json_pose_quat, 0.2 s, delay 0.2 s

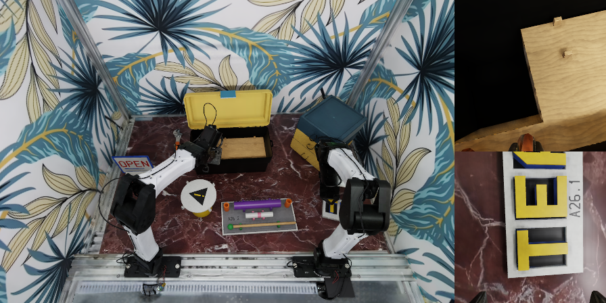R 247 -372 87, -21 -31 -93, -96 26 13, 73. L 407 96 137, 56 -10 -82, -19 -98 -1, 10. Camera -146 11 974, 56 2 -83, 0 -100 -2
{"right": {"position": [0.247, -0.372, 0.087], "rotation": [0.181, 0.605, -0.773, 0.059], "gripper": 0.073}, "left": {"position": [0.407, 0.096, 0.137], "rotation": [0.023, 0.950, -0.091, 0.299], "gripper": 0.010}}

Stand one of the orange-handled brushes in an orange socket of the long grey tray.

{"left": {"position": [0.405, 0.098, 0.171], "rotation": [0.023, 0.949, -0.092, 0.299], "gripper": 0.000}}
